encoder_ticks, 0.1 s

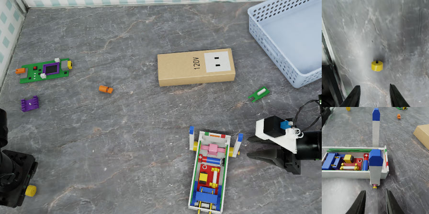R joints 8 89 29 -4 -57 -61, 242 -129 64, 12 86 -49, 99 -13 2, 30. L joints 16 60 36 -62 -9 -65, 137 372 76, 1 17 -99, 99 -12 -1, 44. Camera -1 5 713, 47 11 -88, 6 -99 -9
2144,3057,2382,2001,1397,1360,30,2233,2726,2454,1340,1941,1314,44

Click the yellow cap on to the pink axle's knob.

2144,3057,2382,2001,1397,1360,32,2217,2725,2450,1343,1935,1375,45
